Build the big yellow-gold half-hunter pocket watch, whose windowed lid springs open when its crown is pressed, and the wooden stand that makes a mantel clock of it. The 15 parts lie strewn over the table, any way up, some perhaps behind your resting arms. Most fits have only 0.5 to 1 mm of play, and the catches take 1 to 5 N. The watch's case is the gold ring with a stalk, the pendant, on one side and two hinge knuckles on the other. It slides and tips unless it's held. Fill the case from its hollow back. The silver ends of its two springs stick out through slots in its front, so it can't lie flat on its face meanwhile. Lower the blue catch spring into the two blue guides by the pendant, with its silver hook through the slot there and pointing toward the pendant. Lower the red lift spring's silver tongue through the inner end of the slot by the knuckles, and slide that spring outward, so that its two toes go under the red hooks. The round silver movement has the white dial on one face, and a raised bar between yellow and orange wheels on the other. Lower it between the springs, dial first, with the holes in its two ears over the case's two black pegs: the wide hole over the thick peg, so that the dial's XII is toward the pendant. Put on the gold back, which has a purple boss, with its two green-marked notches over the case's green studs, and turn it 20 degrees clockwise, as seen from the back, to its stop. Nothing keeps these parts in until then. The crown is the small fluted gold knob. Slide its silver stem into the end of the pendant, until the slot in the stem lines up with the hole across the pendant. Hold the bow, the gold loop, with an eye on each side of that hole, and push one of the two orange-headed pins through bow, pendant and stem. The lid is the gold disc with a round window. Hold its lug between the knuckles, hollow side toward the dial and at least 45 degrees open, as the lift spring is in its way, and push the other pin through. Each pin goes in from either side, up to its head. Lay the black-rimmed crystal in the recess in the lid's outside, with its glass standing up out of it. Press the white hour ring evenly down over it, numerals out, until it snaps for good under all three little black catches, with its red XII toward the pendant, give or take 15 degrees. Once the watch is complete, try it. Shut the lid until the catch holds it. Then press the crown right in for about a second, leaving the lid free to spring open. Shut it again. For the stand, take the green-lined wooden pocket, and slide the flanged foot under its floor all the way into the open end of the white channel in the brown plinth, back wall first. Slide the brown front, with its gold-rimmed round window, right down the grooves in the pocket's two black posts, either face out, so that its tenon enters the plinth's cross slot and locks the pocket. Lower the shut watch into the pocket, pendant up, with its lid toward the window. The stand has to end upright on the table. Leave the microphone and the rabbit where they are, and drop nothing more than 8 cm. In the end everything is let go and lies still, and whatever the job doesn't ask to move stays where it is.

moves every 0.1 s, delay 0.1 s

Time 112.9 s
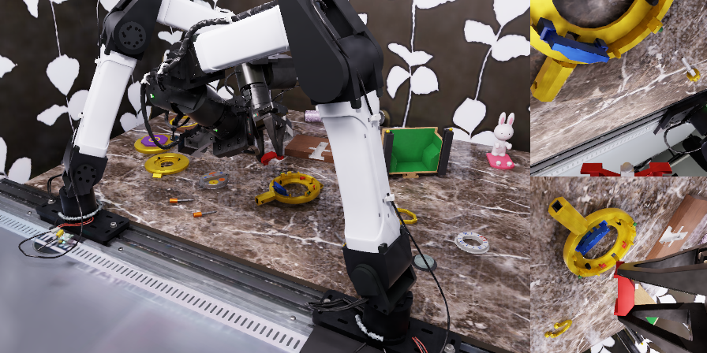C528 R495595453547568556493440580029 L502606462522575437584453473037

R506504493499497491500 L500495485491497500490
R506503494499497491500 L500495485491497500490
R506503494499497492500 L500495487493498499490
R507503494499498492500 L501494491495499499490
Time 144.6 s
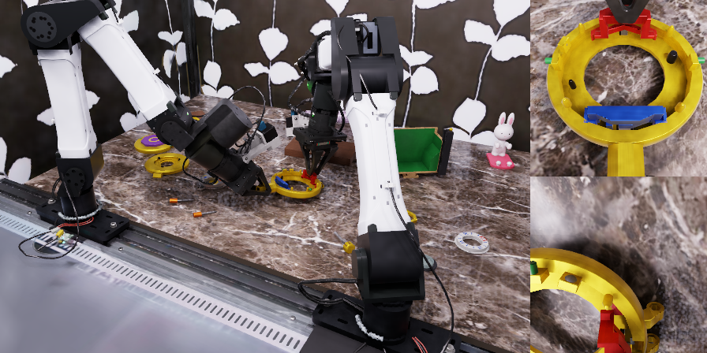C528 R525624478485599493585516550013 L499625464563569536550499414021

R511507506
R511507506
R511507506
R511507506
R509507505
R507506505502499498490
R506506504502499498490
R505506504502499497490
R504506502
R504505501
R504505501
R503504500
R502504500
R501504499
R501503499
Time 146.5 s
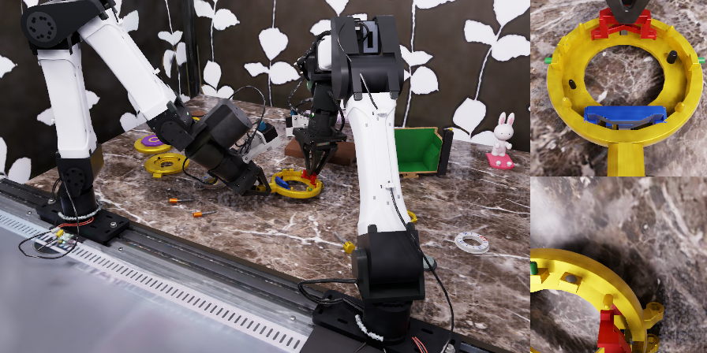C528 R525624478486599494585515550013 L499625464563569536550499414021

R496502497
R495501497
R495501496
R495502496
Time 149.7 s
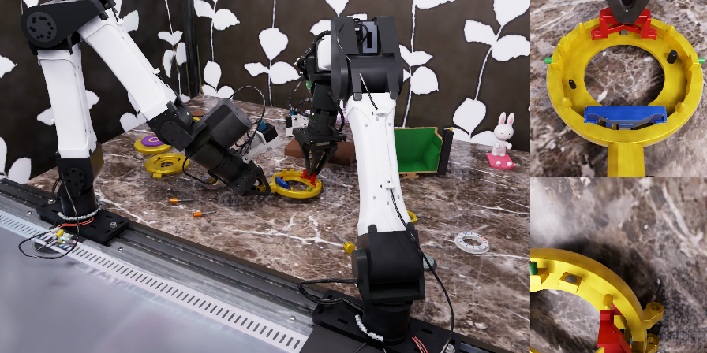C528 R525624478486599494585516550013 L499625464563569536551499414021

R516507508
R515507508502500497490
R515507508502501497490
R515507508502501496490
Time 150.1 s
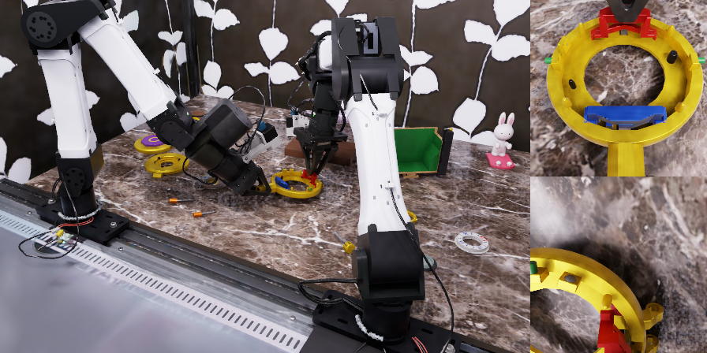C528 R525624478484598493585517550013 L499625464563569536551499414021

R515507508502501496490
R515507507502501496490
R515507507502501496490
R515507507502501496490
R515507507502501496490
R512507506502500496490
R510506505502500496490
R509506504502500496490
R508506504502500496490
R507506503502500496490
R507505503502500496490
R506505502502500496490
R506505502502501496490
R505504501502500496490
R504504501502500496490
R502503500502500496490
R501503500502500496490
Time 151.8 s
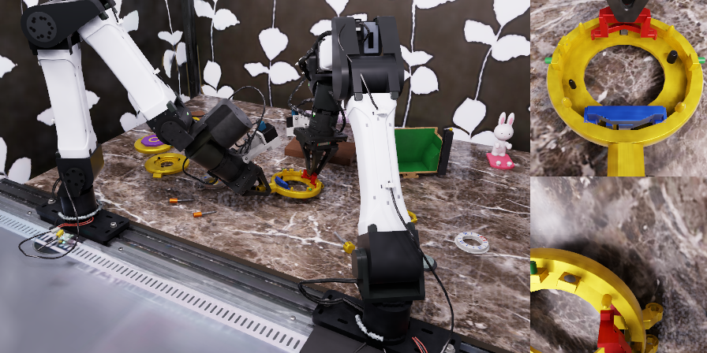C528 R525624478484599494585516550013 L499625464563569536550499414021

R501503500502500496490
R500503500502500497490
R499502499
R497502499
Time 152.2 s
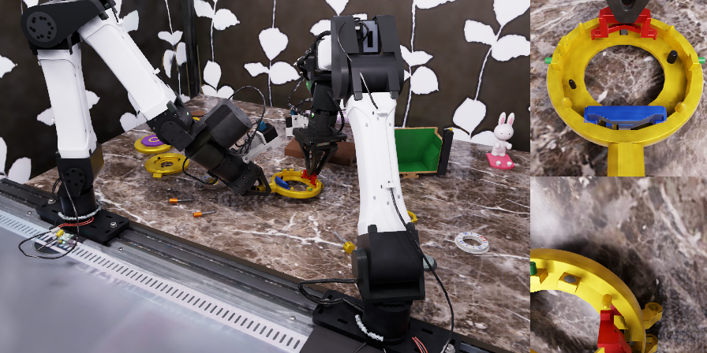C528 R525624478486599495585514550013 L499625464563569536550499414021

R497502498
R496502498
R495501497
R494501497
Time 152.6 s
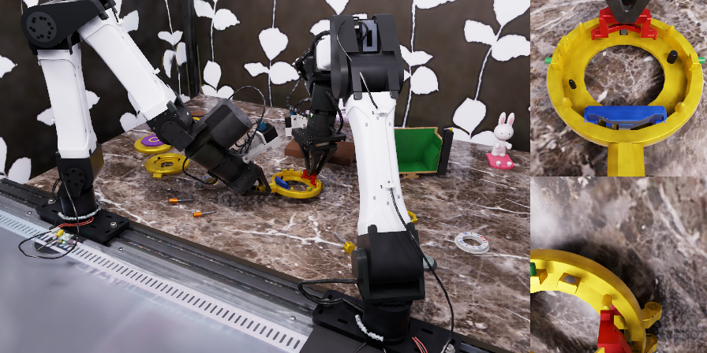C528 R525624478488599496586512550013 L499625464563569536550499414021

R494502497
R495503497
R495504497
R495505497499499500490
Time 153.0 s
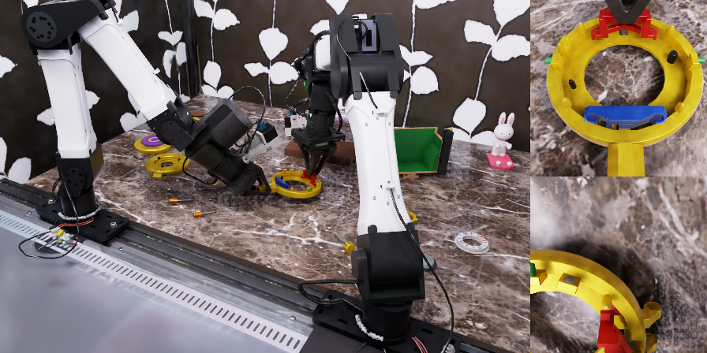C528 R525624478489599497586511550013 L499625464563569536550499414021

R495506497
R495507497
R495507497
R495507497
R495507497
R495507497
R495507497
R495507497
R495507497
R495507497
R497507498
R498507499
R500507499
R501507500
R503507501
R504507502
R506507502
R507507503
R508507504
R508507504
R510508505500500500490
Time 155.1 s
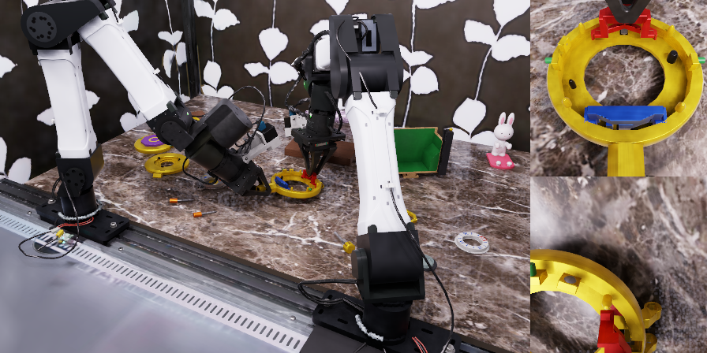C528 R525624478488599496585512551013 L499625464563569536551499414021

R511508506
R512508507
R513507508
R514507508
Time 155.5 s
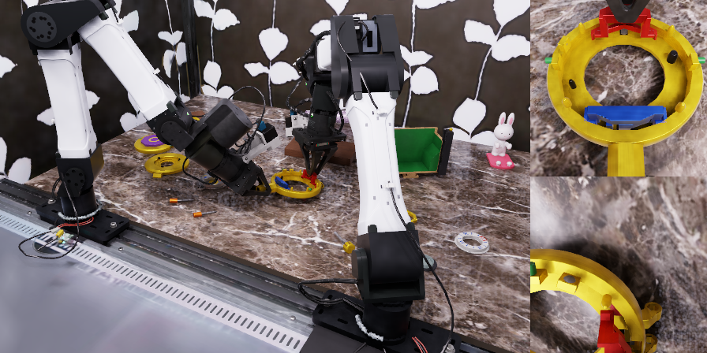C528 R525624478487599495585514550013 L499625464563569536551499414021

R515508509
R517508509502500498490
R518508510502500497490
R518508509502501497490
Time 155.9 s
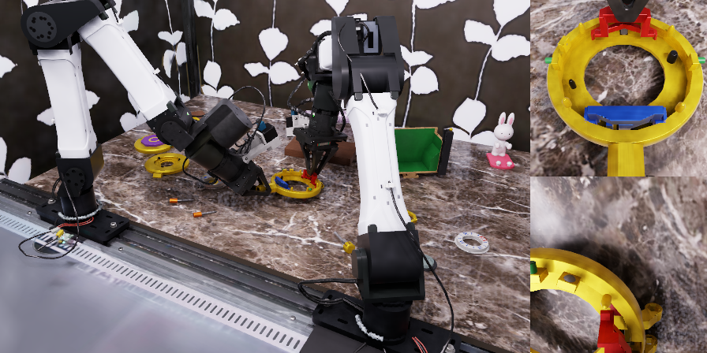C528 R525624479485599494585516551013 L499625464563569536551499414021

R518508509502500496490
R517507509502500496490
R517507509502500496490
R517507509502500496490
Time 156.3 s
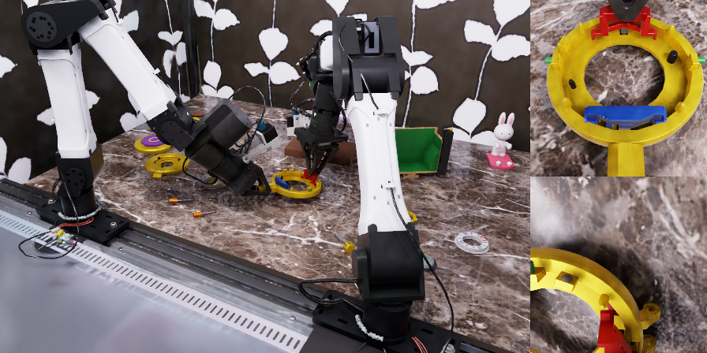C528 R526624479484599494585517551013 L499625464563569536551499414021

R517507508502501496490
R516507508502501496490
R516507508502501495490
R512506506502500495490
R508504505503500495490
R506503503503500495490
R504501502503500495490
R503500501503501495490
R501499500503501496490
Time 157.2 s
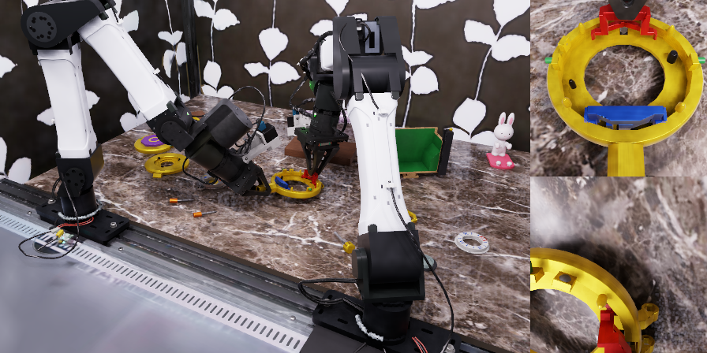C528 R526624479484599495585516550013 L499625464563569536550499414021

R500499500503500496490
R499499500503500497490
R498499499502500498490
R498499499
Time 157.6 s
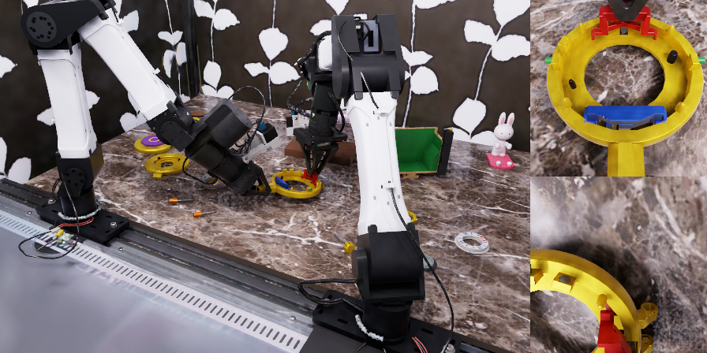C528 R526624479487599497585513550013 L499625464563569536550499414021

R497499498
R497498498
R496498497
R496498497
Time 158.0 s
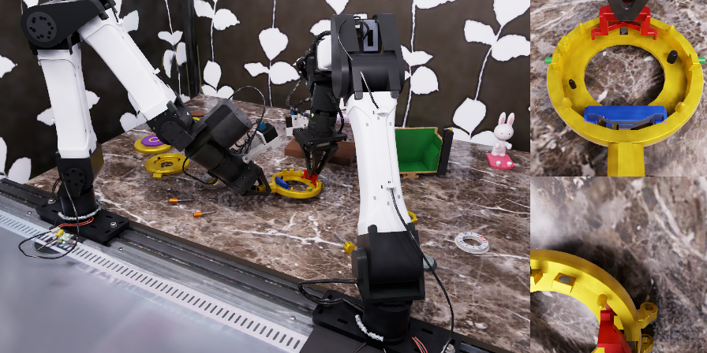C528 R526624479488599497585512551013 L499625464563569536550499414021

R496498497
R496498497
R496498497
R496498497
R496498497
R496498497
R496498497
R496497497
R496496497501500500490
R496495497
R496494497502500500490
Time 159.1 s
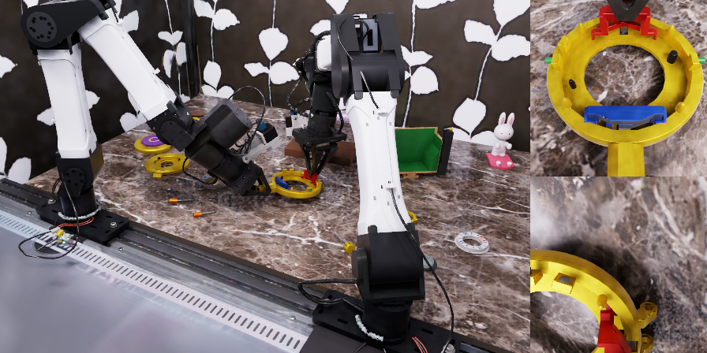C528 R526624479489599498586511550013 L499625464563569536551499414021

R496493497
R496491497503500500490
R496492497
R496492497
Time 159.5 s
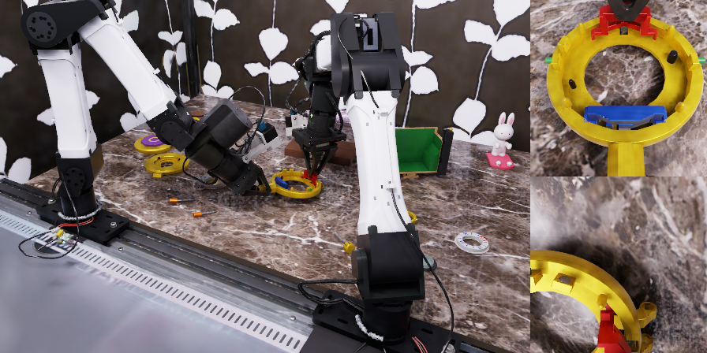C528 R526624479489599499586510550013 L499625464563569536551499414021

R496492497
R496492497
R496492497
R496492497
R496492497
R496492497
R496491497
R496489497
R496488497502499501490
R496487497
R498486497503500501490
R499485497503500501490
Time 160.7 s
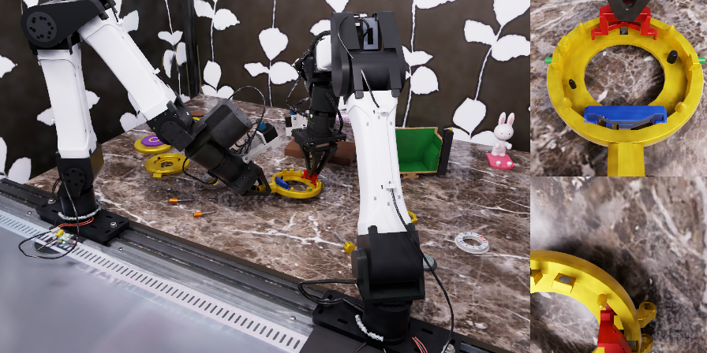C528 R526624479489599500586509550013 L499625464563569536551499414021

R499484497503500501490
R499483497503500501490
R499483497503500501490
R499483497503500501490
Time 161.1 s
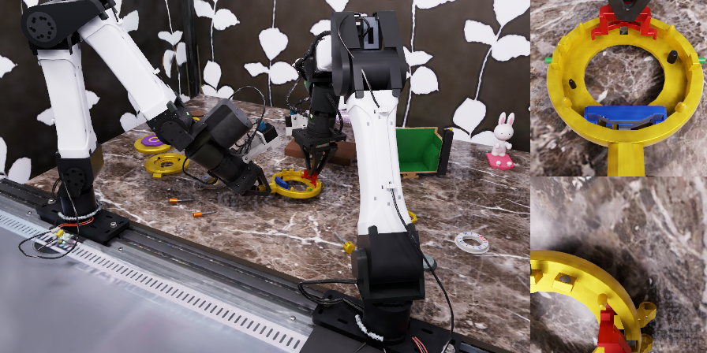C528 R526624479489599501586509550013 L499625464563569536551499414021

R499483497503500501490
R499483497
R499483497
R499484498
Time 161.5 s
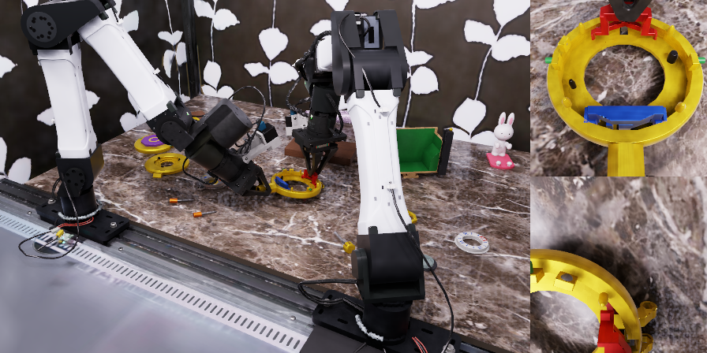C528 R526624478489599501586509550013 L499625464563569536550499414021

R499484500
R499487500
R499491501
R499496502 L499500502
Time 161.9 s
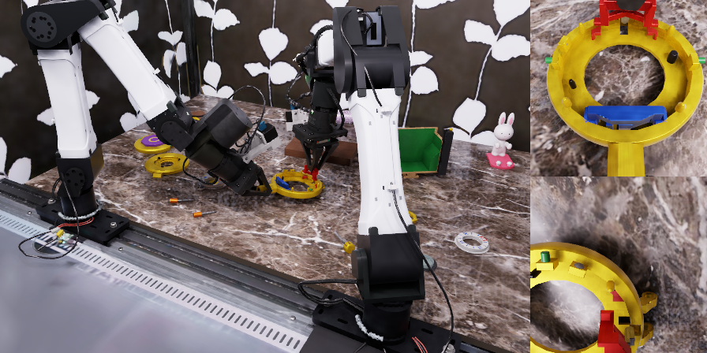C528 R526620477489599503586508551013 L499625464563569535550498413021

R499500503 L499500502
R499500504
R499500504
R499500504
R499500504
R500500504
R500500504
R500500504
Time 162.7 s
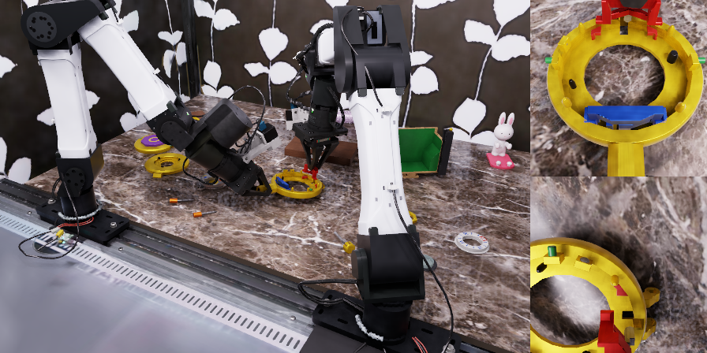C528 R525620477489599502586509551013 L499625464563569535550498413021

R500500503
R500501502
hold
hold
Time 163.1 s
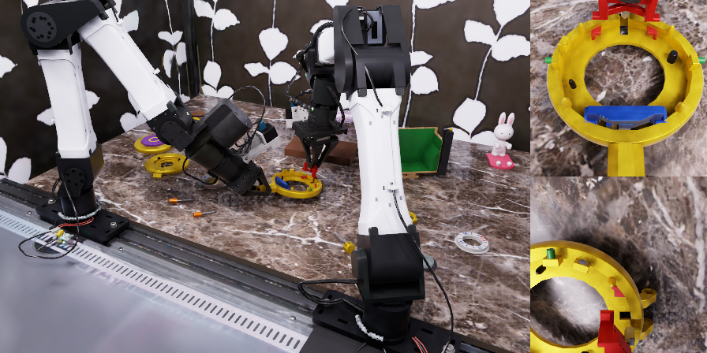C528 R525619478488599504586508551013 L499625464563569536550498414021

R500502499
R500502499
R500502499
R499505499
R497507499498499500490
R497509498
R496511498496499500490
R497511498497499500490
R498510498497499500490
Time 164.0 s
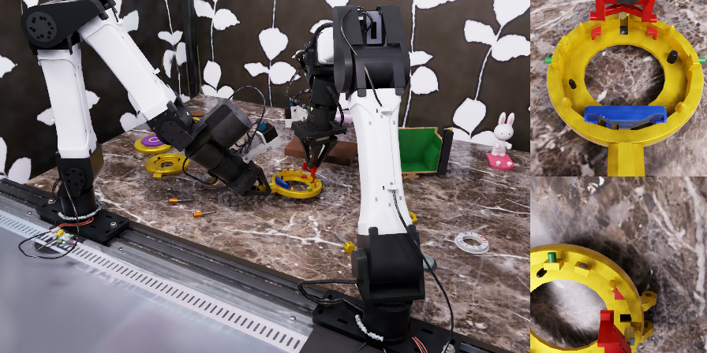C528 R525620479488599504586508551013 L499625464563569536551499414021

R499508496497500500490
R499507496
R499507496
R499507497
R499507496
R499506497
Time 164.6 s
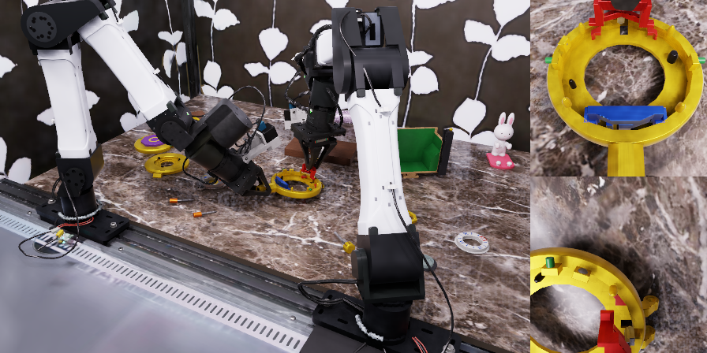C528 R525621479488599503586509551013 L499625464563569536550499414021

R500504497
R500502498
R500501498
R500501498
R501501498
R501501498
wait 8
R502500500
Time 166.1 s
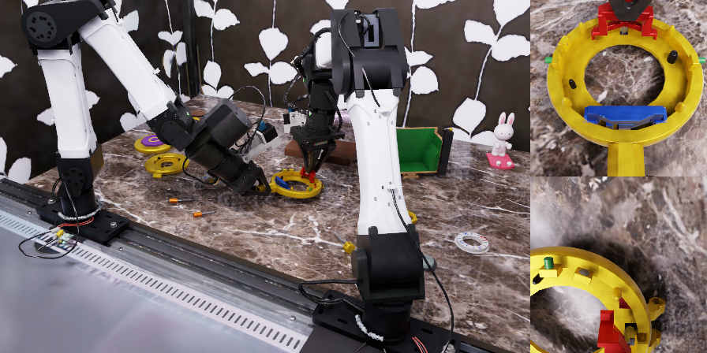C528 R524622478488599501586510551013 L499625464563569536551499414021

R503501501
R502502500
R500502500
R499502500499500500490
R498502501
R498502500
R497503500
R497504500
R497505500499500499490
R497506500
R497508500498500499490
R497509500
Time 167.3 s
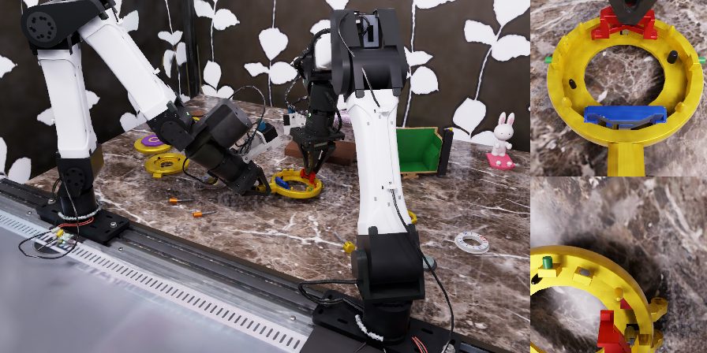C528 R524623477488599501586510551013 L499625464563569536550499414021

R497509500
R497509500
R497509500
R497509500
R497509500
R498509500
R498509500
R498509500
R498509500
R499506501
R501502501499500500490
R502499502500500500490
R503496502502500500490
R503496502
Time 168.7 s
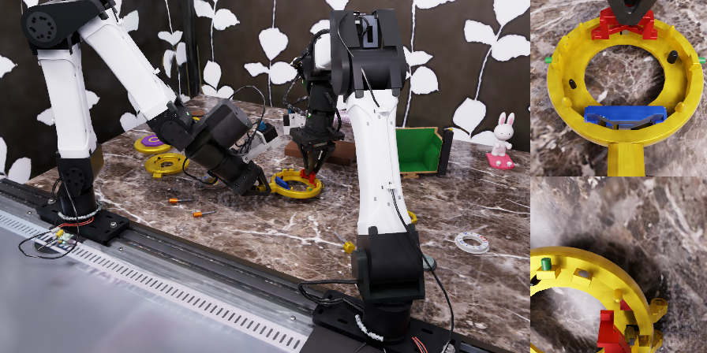C528 R524623477489599500586510550013 L499625464563569536550499414021

R503497502
R503497502
R503497502
R503497502
R503498502
R503498502
R502498502501500500490
R501499502
R501499501
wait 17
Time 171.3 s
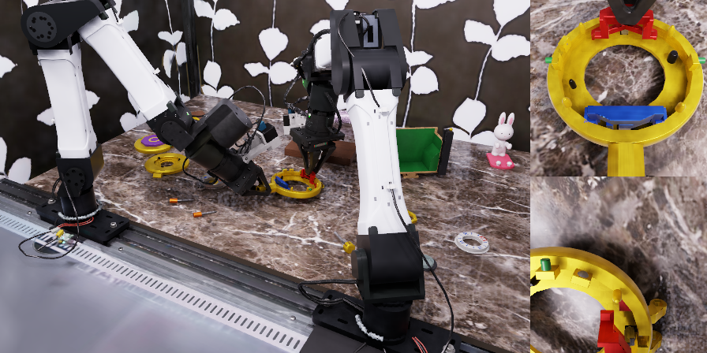C528 R524623478488599501586509551013 L499625464563569536550499414021

R499498500
R499498500
R499498499
R499499500
R499500500
R498501499499500500490
R496502499
R496503499498500500490
R497504499
R498505499
R497506500
R497507500497500500490
R497508500497500500490
R497508500497500500490
R497509499497500500490
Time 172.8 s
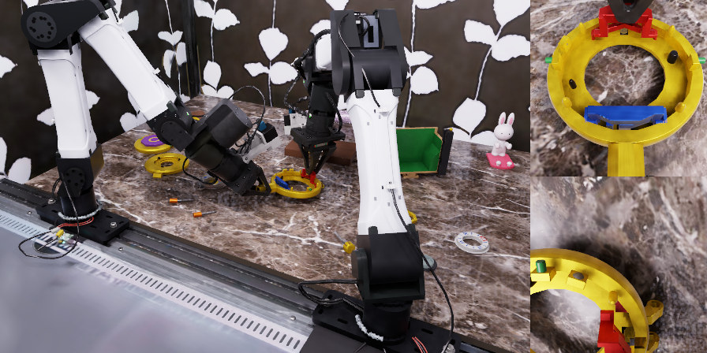C528 R525623478488599501586509551013 L499625464563569536550499414021

R497509499497500500490
R497508499
R498507499
R498504499
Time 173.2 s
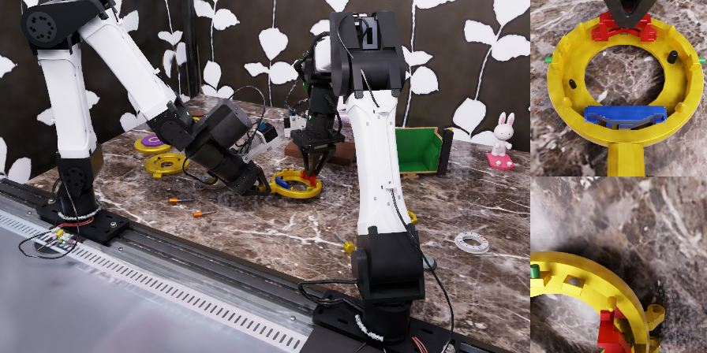C528 R525625478489599500586510550013 L499625464563569536550499414021

R498501499
R498500499
R498500499
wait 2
R502500501
R505500502
R505500502
